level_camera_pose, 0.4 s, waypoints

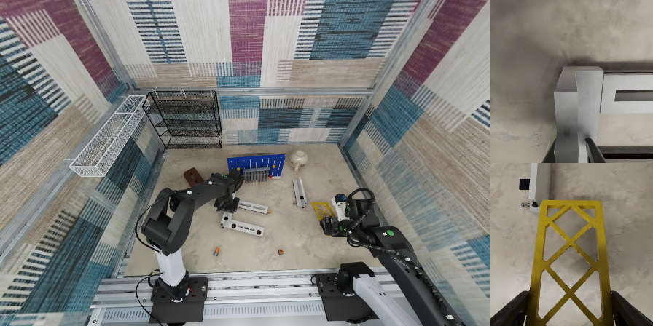R 338 688 246, -7 88 48, 100 7 2, 77. L -89 770 341, 0 100 1, 97 0 -26, 26. Camera 799, -1 77 63, 100 1 0
R584672312493588548600507502077 L478693335500600501597500474026

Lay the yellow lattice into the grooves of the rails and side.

R576670310469581549589507545037 L478694335500600500597500475026
